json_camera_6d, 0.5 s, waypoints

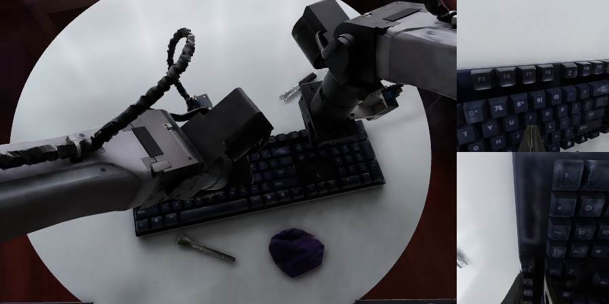R 150 -35 570, -3 36 93, 22 91 -34, 23. L 1 35 535, 25 12 96, 94 -28 -21, 2. Camera 555, 1 -38 -92
{"right": {"position": [0.150, -0.035, 0.570], "rotation": [0.976, -0.192, 0.104, 0.216, 0.915, -0.341], "gripper": 0.023}, "left": {"position": [0.001, 0.035, 0.535], "rotation": [-0.242, -0.953, 0.183, 0.937, -0.279, -0.209], "gripper": 0.002}}

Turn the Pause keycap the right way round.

{"right": {"position": [0.154, -0.043, 0.566], "rotation": [0.980, -0.180, 0.090, 0.199, 0.930, -0.309], "gripper": 0.023}, "left": {"position": [0.001, 0.031, 0.532], "rotation": [-0.253, -0.953, 0.167, 0.933, -0.286, -0.216], "gripper": 0.001}}
